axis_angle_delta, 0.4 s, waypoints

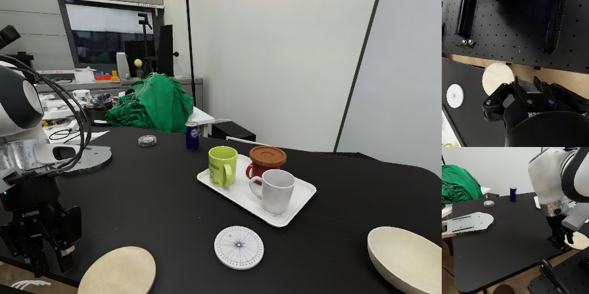R 218 61 35, -31 -35 -88, -18 94 -30, 48. Camera 33 -261 392, 89 17 -43, 20 -98 3

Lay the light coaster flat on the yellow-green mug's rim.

position: 0.9 -2.8 0.4; rotation: -0.88 -0.41 0.26 20.5; gripper: 4.8
